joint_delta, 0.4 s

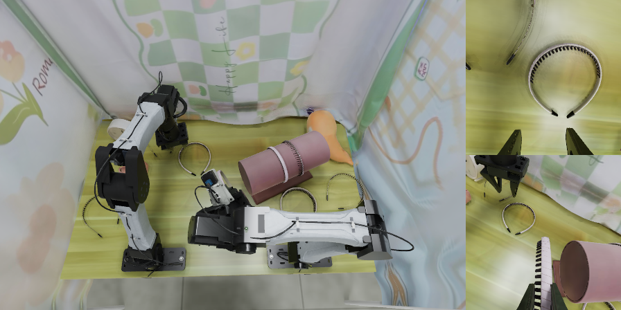R joints 87 69 63 -64 53 46, 147 -5 245, 81 16 -56, 37 -89 27, 15. L joints -9 111 92 -70 4 -20, 361 161 108, 0 -7 -100, 20 -98 7, 42. Camera -111 -38 954, 46 1 -89, -2 -100 -2

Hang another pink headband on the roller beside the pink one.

R500501500500500500485 L506512505493461468499
